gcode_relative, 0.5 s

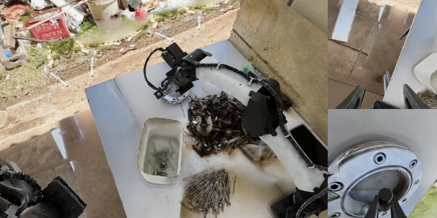R 571 -63 32, 38 -1 -93, 90 24 36, 17. L 237 372 309, 43 17 -89, 38 -93 0, 60. Camera 121 199 713, 46 -21 -86, -42 -91 0

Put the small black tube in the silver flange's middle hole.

T1 G91 G1 X2.3 Y1.1 Z-13.2 A0.2 B0.7 C0.0 S0.0
T2 G91 G1 X0.0 Y0.0 Z0.0 A0.0 B0.0 C0.0 S60.0
